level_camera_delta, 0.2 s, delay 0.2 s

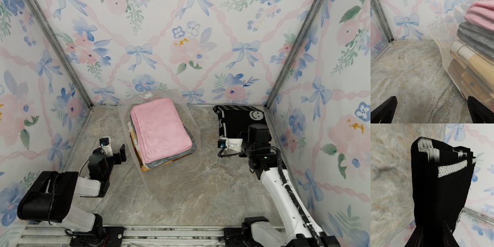R 244 659 456, 1 60 80, 0 -80 60, 21. L -354 786 488, -7 28 96, 100 2 7, 91. Camera 881, 0 78 63, 100 0 0

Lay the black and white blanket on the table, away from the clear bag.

R524517516510496502479 L500500500500500500501
